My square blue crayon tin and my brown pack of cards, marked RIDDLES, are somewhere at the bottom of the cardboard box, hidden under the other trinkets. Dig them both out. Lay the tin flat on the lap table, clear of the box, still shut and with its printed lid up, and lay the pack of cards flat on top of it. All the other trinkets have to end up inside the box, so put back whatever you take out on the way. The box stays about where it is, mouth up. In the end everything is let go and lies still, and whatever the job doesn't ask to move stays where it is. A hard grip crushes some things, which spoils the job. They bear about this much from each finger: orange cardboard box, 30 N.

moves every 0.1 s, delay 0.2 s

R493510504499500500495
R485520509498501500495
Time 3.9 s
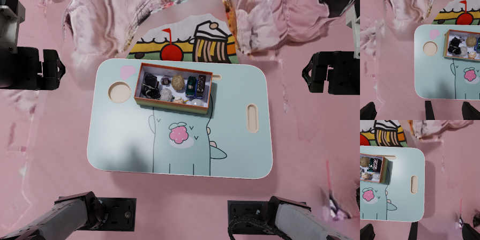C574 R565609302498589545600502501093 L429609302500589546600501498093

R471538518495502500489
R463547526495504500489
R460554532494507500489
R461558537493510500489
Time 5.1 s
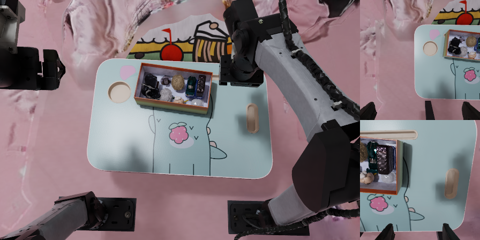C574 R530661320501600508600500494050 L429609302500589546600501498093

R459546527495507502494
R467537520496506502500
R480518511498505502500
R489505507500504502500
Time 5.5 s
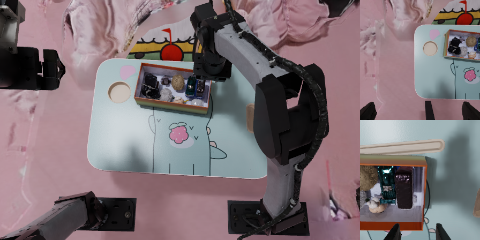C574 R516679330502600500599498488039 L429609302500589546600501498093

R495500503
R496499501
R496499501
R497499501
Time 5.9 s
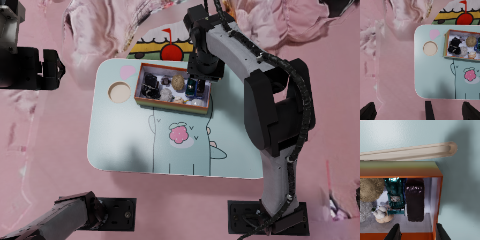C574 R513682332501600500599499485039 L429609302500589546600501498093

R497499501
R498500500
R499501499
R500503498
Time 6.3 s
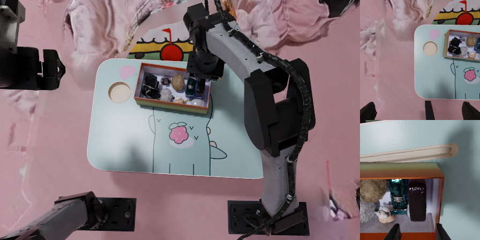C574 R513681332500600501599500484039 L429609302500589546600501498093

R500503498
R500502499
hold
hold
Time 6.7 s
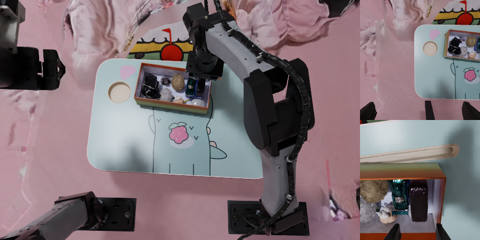C574 R512682332500600501599500484039 L429609302500589546600501498093

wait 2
R500510499499499500500
R501520498
R501529498
R501534498
R501530499
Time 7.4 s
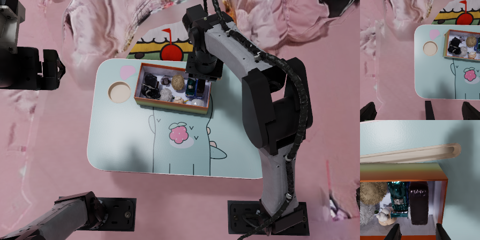C574 R512684332500600500599500484039 L429609302500589546600501498093

R500524500
R500514501
R500508500
R501505499
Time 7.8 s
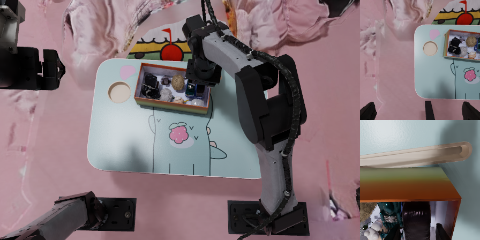C574 R512692332500600498599499484039 L429609302500589546600501498093

R501505498
R502505497500499500495 L508508503499500500495
R502505496499499500495 L516515506498500500495
R502504497499499500489 L531531512496501500489
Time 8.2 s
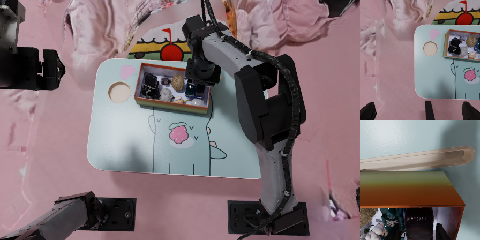C574 R512693333500600500599500484038 L429609302500589546600501498093

R501501499500499500489 L540539517495499500489
R501500500500499500489 L545545521495498500489
R501501500500499500489 L545546525494496500489
R500490501500499500489 L544549527493495501489
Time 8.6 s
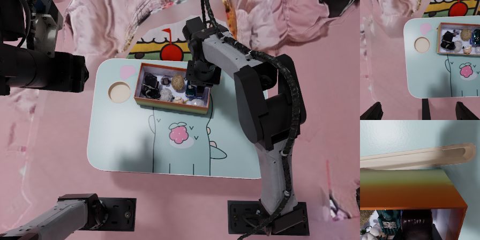C574 R512694332500600499599500484024 L440619304503592539600501491078

R500480503500499500490 L545550528492495501489
R499456504500500500491 L547550526492496501489
R498432506501500500492 L547550525491496500489
R517427501503500500495 L547550523491497500489
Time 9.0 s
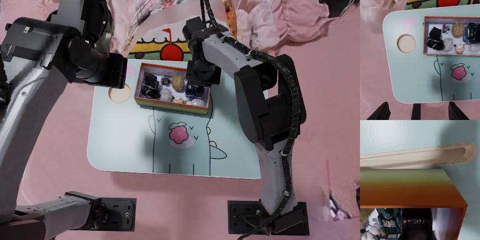C574 R512693332500600498599500485017 L457636312502596529599501489062

R537429491503500500505 L548549524491497500489
R561453480503500500500 L550545526492498500490
R578478478504501499500 L553543526492499499494
R573514482504500499500 L553544524492499499500
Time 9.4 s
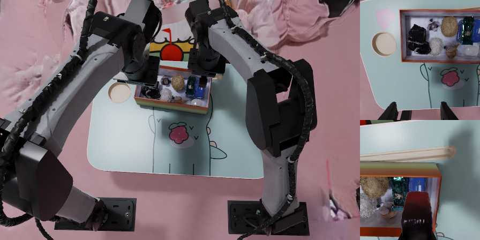C574 R516677332499600501599501487017 L473654318501599516599502488046

R558536494505498500500 L552546521491499499500
R534545509508497500500 L551547518491499499500
R518545518510496501500 L551547516490499499500
R509538522509497500500 L541539510491498500500
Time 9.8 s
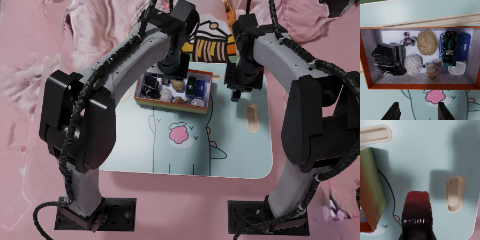C574 R540683322500600496598499482017 L490670328500600509599501485042

R507531519507498500500 L531531505492498500500
R506515516506499500500 L513516496493498501500
R505503513506500500500 L503506493494498501500
R504498510504501500500 L498501491495498502500
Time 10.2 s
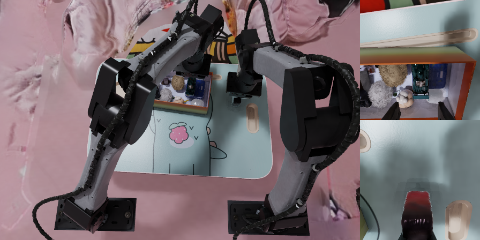C574 R542696324499600500599501486017 L504683334502600505599499484042

R504497507 L497501492495498502500
R504497505 L497502492496498502500
R504497504 L498503492496498502500
R503497504 L498504493496499501500
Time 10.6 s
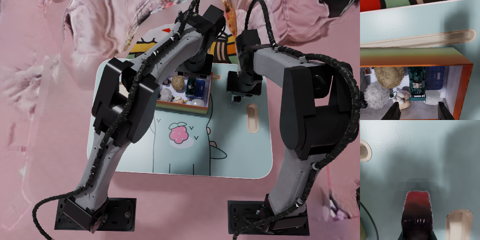C574 R542697326499600503599501487017 L505683334502600504599499485042

R502497504 L499504494497500501500
R501497504 L499503496
R501497503
R501497503
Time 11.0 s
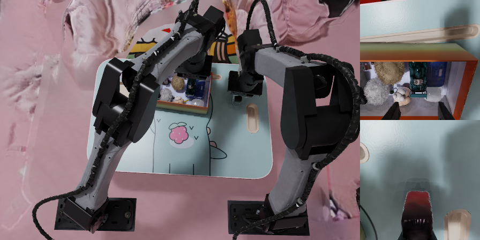C574 R543697326499600503599501486017 L504683333501600501599500486042

R501498503
R500498503
R500498502
hold
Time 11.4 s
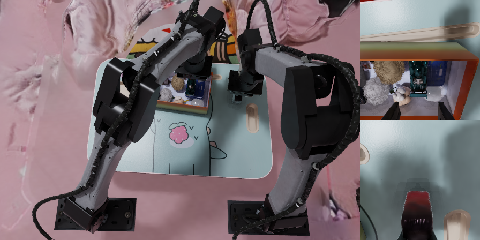C574 R543697327499600503599502486017 L504683333501600501599500486042

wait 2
R500506496498500499500 L500512499
R501512493496500499500 L499524498
R501514492495500499500 L500533499
R500517491495500500500 L502536502
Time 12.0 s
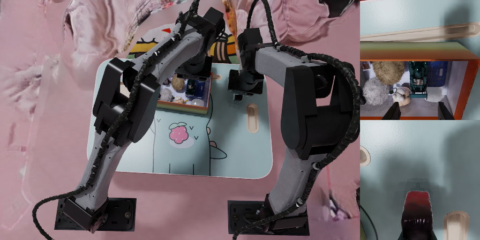C574 R543696327499600504599501486017 L504685332500600500599500486042

R500513493496500500500 L504531506
R500508495 L504526505
R499506496 L504515505
R499506496 L503507504
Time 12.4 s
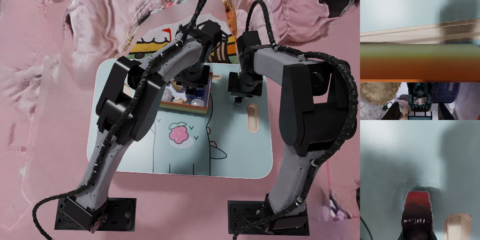C574 R544699326500600501599500486017 L503695331499600499599500486042

R500506496498500500522 L502503504
R500506496498500500522 L501503502
R499506496498500500514 L500503502500499500495
R499505496 L500503501500499500495
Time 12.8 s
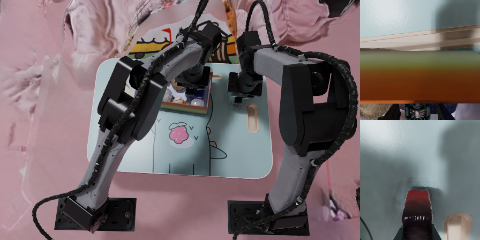C574 R544699326500600501599500486031 L504697332500600501599500486042

R500499498 L500503501500499500489
R500492499 L500502501500500500489
R500484500 L501492502500500500489
R500476501 L502481504500500500489
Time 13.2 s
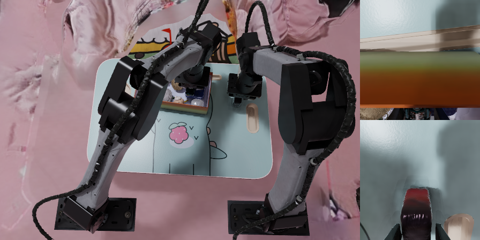C574 R544700325500600500599500486038 L504697332500600501599500486032

R501462501501500500534 L501458505500500500489
R501449500501500500534 L500438505500500500495
R496439501502500500518 L474440501500500500495
R490435503 L449448496499500501495
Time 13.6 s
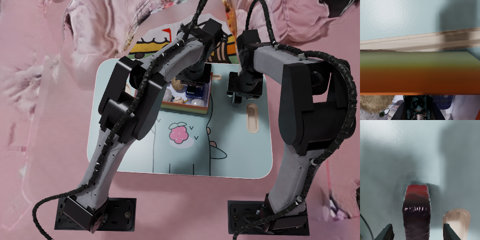C574 R544697325500600498599499486063 L505693333501600501599499486028

R475453501502500497500 L426461493500500501505
R461471498502500494500 L415467498
R450489496502500492500 L418474501504502499500
R449497499504501491500 L425478504506505498500
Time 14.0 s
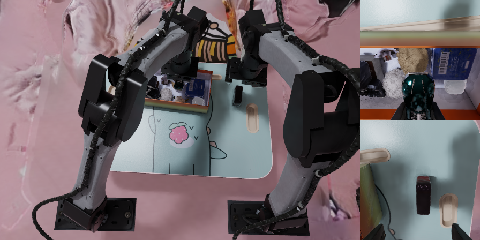C574 R540682329501600503599499486071 L490683330499600496599501489028

R454502504506503490500 L442480506507506498500
R457507506506505489500 L454481506507507498500
R461507507506505490500 L476481508507507498500
R463505508506505491500 L491482506506507499500
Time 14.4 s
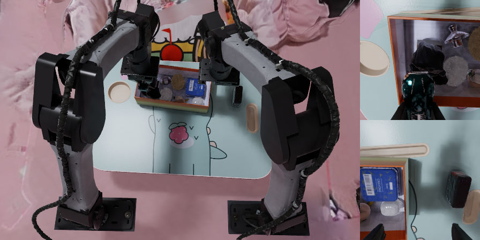C574 R522681329508599507599492491071 L465681329500600494600500492028

R473502505504505493500 L500482505506506499500
R482501503503505494500 L500482504505504500500
R494499500501504495500 L500482504505503500500
R501498499500504496500 L500482503505503500500
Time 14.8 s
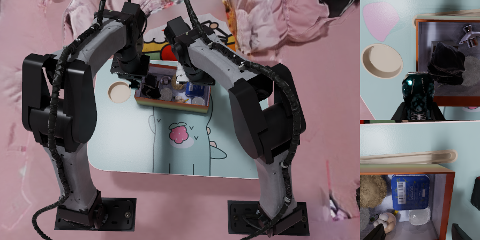C574 R508684331515598513599487489071 L461681330500600496599499489028

R503497498500503497500 L500483503504502499500
R502497498500502497500 L500489501503501500500
R502498498 L499497499
R502498498 L499502498
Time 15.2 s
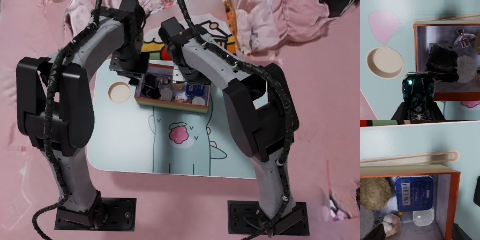C574 R507684332517598513598485487071 L461677331501600500599499487028

R501499498 L499503498
L499503499
L499503499
L499503499
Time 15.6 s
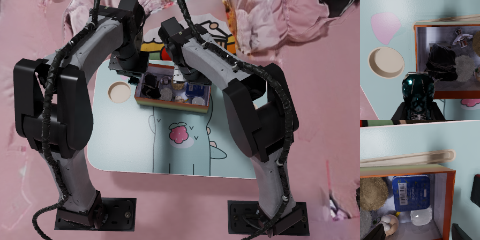C574 R508684331519597513597483486071 L461676331501600501599499487028

L500503499
L500502499
L500502499
L500502499
L500502499
L500502499
R501510502500499500500 L500502500
R502520503500498500500 L500502500
R502534502 L500502500
R503545500 L500502500
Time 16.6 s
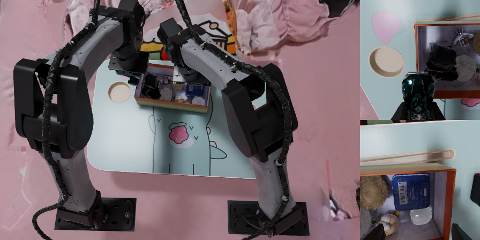C574 R508685331520597512597482486071 L461676331501600501599499487028

R503544499 L500502500
R502538501 L500502500
R500526504502498502500 L500502500
R499519506503498502500
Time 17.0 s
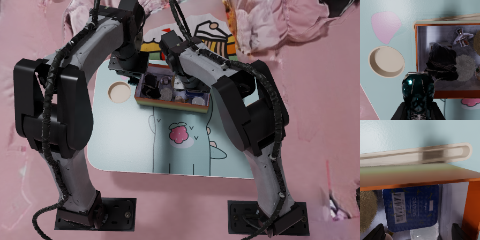C574 R509697330521597510597481486071 L461676331501600501599499487028

R500512505
R501508503
R502506501
R503505500
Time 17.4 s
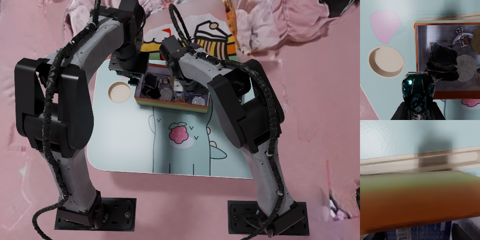C574 R508702331519597513597482486071 L461677331501600500599499487028

R503505500499499500495
R503505499499499500495
R502504500499499500489
R501503500499499500489
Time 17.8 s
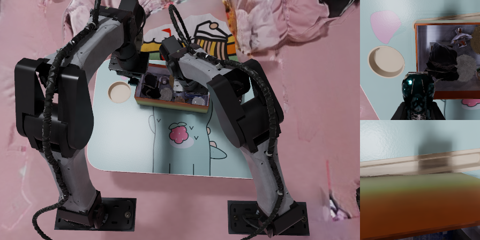C574 R508702332519597513598483486069 L461677331501600500599499487028

R500493502499499500489
R499484503499499500495
R499462504500499500495
R499442504500499501495
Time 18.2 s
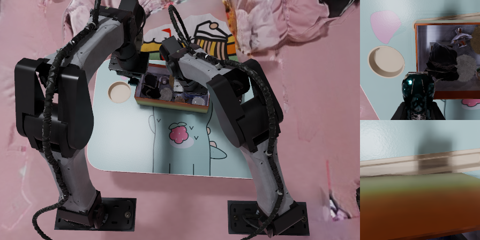C574 R507702332519597513598482487064 L461677331501600500599499487028

R500422502500500501505
R500405503
R505407487503500502500
R514419467
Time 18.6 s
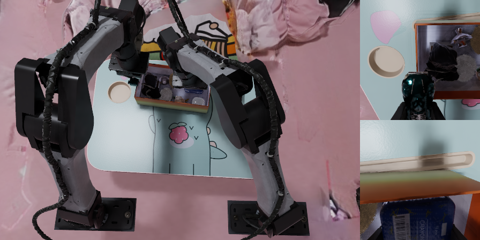C574 R507692333520597512597481488064 L461677331501600500599499487028

R525452441500500501500
R529478429500501501500
R526496425502501503500 L510501500
R519499433506501506500 L520502500
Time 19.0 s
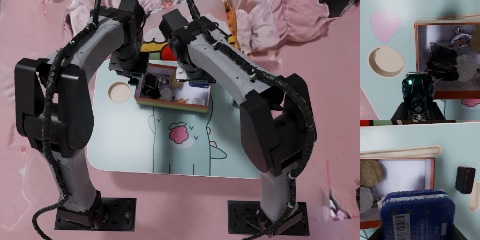C574 R512671324519597513598482488064 L461677331501600500599499487028

R513504443510502508500 L540504501
R511509448511502509500 L555505502
R504530463510502508500 L565504504
R499547476508503507500 L568504502501496499500
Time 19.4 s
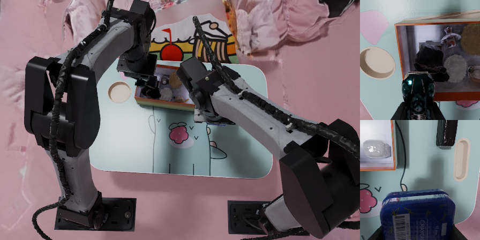C574 R523675297520597512598481490064 L468678330500600499599500485028

R492552494507503507500 L565504502500494500500
R488549504508503507500 L561505501499493500500
R484536511508503507500 L547504500499493500500
R484526512508502507500 L535503497498494501500
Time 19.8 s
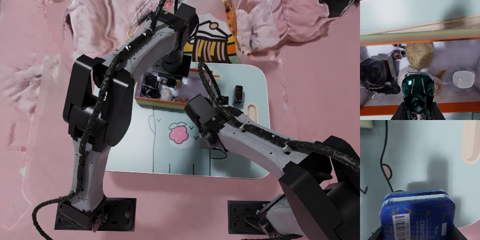C574 R527690285520597512598481490064 L492681332501600501598499483028

R486512512507502506500 L516500496498495501500
R490504508506502505500 L505498499499495501500
R493499505504502504500 L497497499499496500500
R496498502503502503500 L497497500499497500500
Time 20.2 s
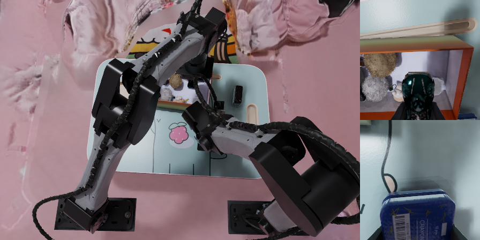C574 R525699287517597516598485488064 L505682331501600501599499484028

R497498500502502502500 L497497501
R498498499 L497497501
R498498500 L498497502
R498497501 L499497503
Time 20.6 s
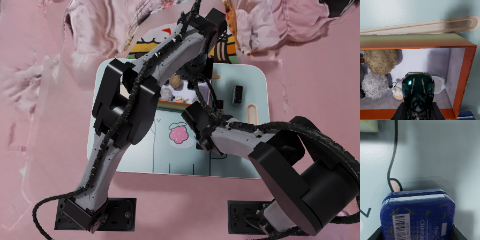C574 R524699288515597518598487487064 L505682330500600500599500486028

R498497501 L501497502
R498497501
R499498501
hold
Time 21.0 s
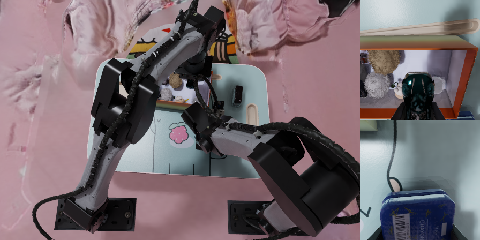C574 R524699287515597518598487486064 L504682331500600500599500488028

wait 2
R503505496497499498500 L498512501
R507511492494499496500 L495524503
R508513490493499495500 L495540502
R509515489493499495500 L495554500
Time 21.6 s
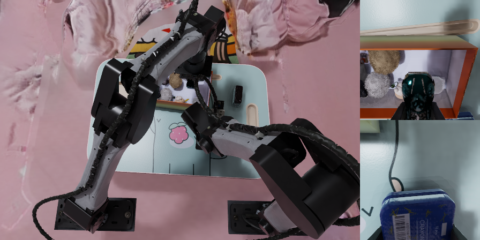C574 R523699288515597519598488486064 L504682331501600500599500488028

R507511491494499496500 L497556500
R505507494496499497500 L500550502
R504506495496499498500 L502536504503500498500
R504506495496499498500 L503526505503500498500
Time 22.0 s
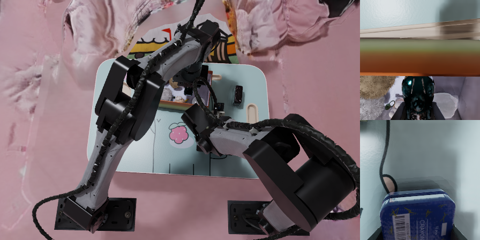C574 R525701286517597516598485486064 L502696330499600498599501489028

R504506495496499498514 L502516505503501498500
R504505495496499498514 L501512504
R503505496497499498510 L500509501
R501503497 L498508499
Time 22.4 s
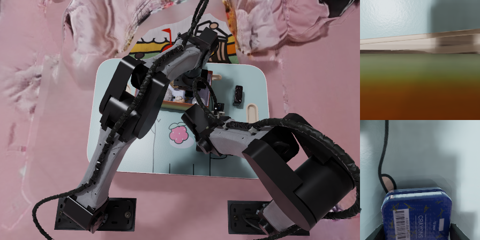C574 R525702286517597515598485487072 L503702332501600500599500489028

R501493498 L498508498499501501514
R500483500 L498508498499501501513
R502463505 L498508498499500501509
R502445512 L499506499
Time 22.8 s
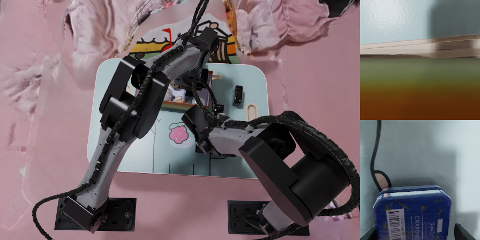C574 R526703284519597513598482488077 L503703332501600501599499489036

R513452534499501504495 L500492501
R526470549495501506495 L501480503
R536490558491501507489 L501456503
R534500558489497509489 L502433505
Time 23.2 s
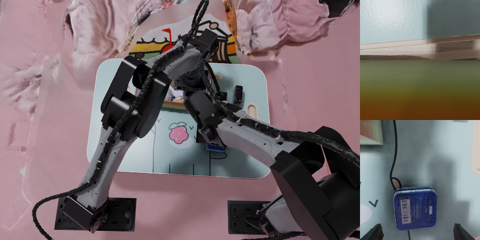C574 R527689293515598515598487485074 L503704332500600500599500489040

R527501558490494511489 L501415503501500499519
R524499560491494512489 L500400502501500499520
R518498549493494510489 L480410501502500501511
R513498536494494507489 L459428499501500503500
